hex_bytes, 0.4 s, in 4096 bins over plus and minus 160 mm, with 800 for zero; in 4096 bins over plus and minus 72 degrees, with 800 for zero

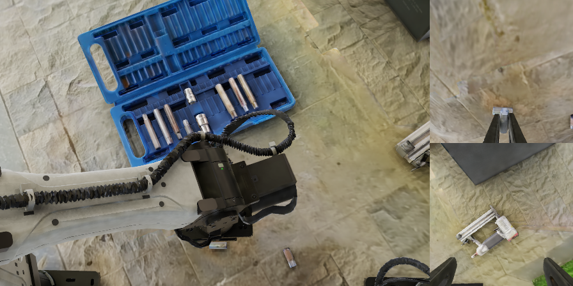R 485 394 268, 3 87 48, 100 -1 -5, 94. L -21 669 110, 0 100 0, 100 0 4, 11. Camera 716, -4 94 35, 100 4 0

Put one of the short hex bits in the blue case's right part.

800800800800800800000C748116CA7D97FB723FFF
